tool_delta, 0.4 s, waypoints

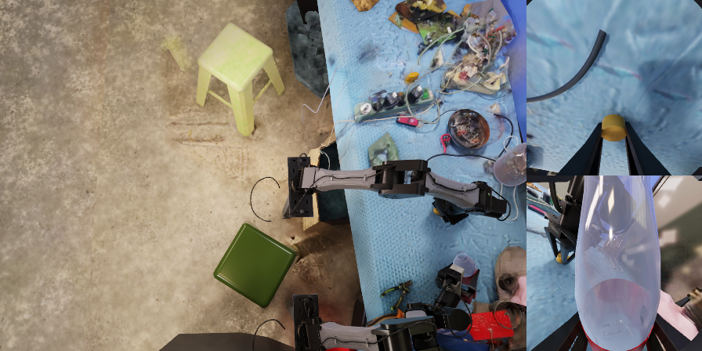R 618 1198 -17, 60 8 79, 68 -56 -47, 60. L 591 1278 172, -1 100 0, 49 1 -87, 30. Camera 1290, 0 97 22, 100 0 0

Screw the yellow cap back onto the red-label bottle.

R500500500500501500493 L487504422485502486493
